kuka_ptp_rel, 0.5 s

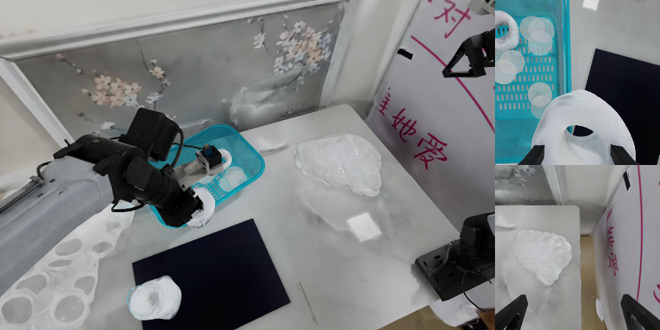R joints -13 75 98 -83 -7 -10, 274 -448 329, 52 0 -86, -1 -100 -1, 95. L joints -39 99 81 -53 14 32, 273 127 145, 8 -38 -92, -96 -28 3, 48. Camera -12 114 655, 54 -20 -82, -35 -94 0

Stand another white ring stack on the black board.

L: PTP_REL {A1 -5.57, A2 -10.50, A3 -11.21, A4 2.23, A5 -1.65, A6 -5.15}
L: GRIP(43.6)
